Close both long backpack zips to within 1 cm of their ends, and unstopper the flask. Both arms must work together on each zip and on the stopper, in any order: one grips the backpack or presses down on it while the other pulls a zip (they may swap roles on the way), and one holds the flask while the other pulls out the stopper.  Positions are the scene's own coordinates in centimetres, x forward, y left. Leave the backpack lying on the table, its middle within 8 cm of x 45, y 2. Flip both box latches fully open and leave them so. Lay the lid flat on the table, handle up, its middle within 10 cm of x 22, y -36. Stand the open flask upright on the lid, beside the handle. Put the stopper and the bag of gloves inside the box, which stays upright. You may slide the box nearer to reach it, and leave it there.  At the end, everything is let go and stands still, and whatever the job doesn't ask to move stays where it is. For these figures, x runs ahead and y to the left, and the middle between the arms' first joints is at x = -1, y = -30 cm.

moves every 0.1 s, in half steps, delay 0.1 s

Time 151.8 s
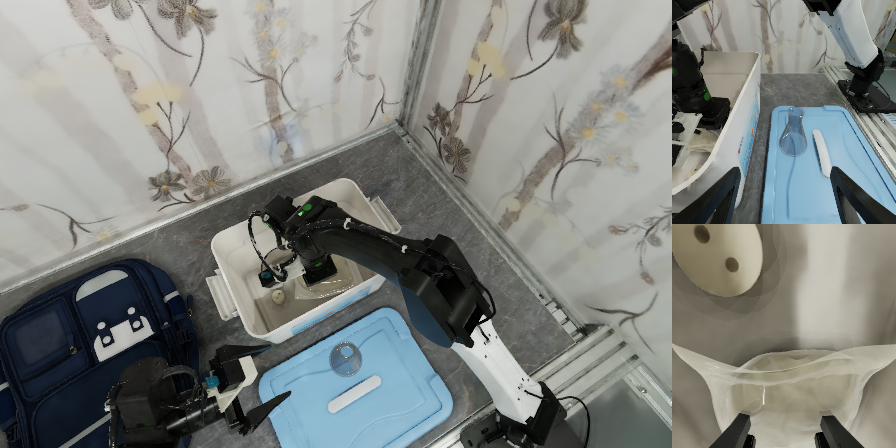C560 R486695330501600505458496591043 L474658273585528544547496412078

R505500496
R505500496498500499521
R505498496498500499521
R505498496498500499513
R505498496
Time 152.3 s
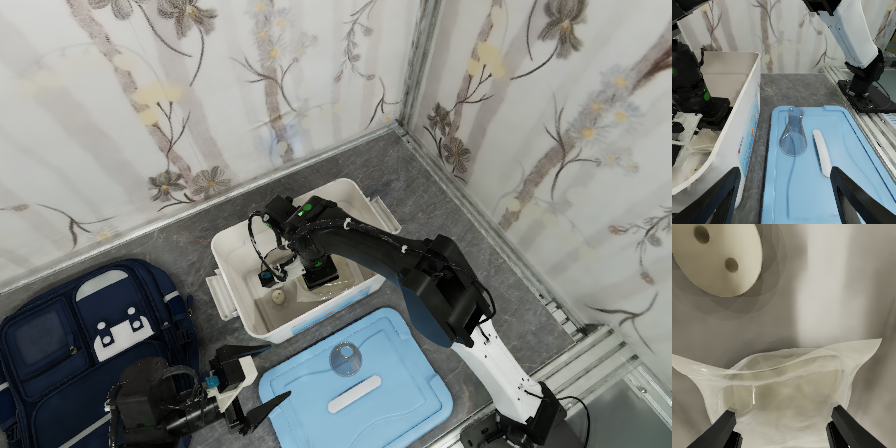C560 R486695330501600505458495591063 L474658273585528544547496412078

R505468496
R505436496
R503394499
R503368499
R510380494495502504500
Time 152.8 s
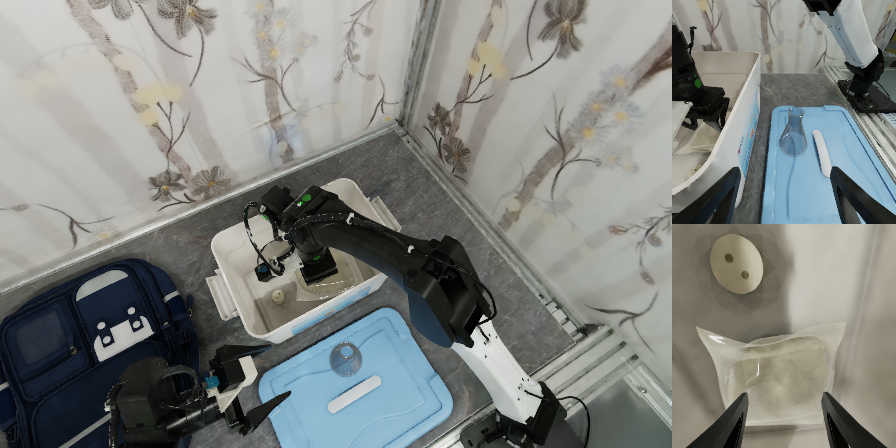C560 R485684331499600506458494591063 L474658273585528544547496412078

R519412485487504507500
R525452479477508513500
R519462485473510524500
R513454493474514536500
R502448496476514544500
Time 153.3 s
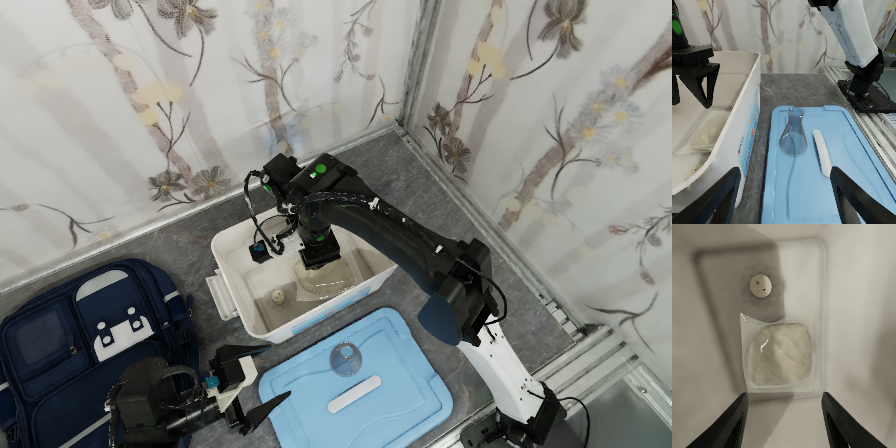C560 R486668330488599500461496592063 L474658273585528544547496412078

R488448501478514549500
R479452500479514552500
R477454501477514551500
R476454503476516553500
R477442506479514552500
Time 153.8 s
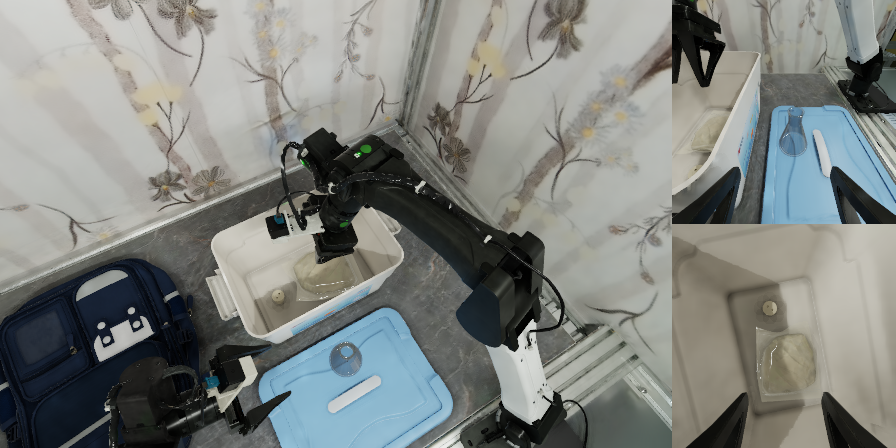C560 R487658328462592489470500596063 L474658273585528544547496412078

R478432504480514550500
R491410484485510544500
R506396460489506537500
R513418450491502525500
R511446458493502517500
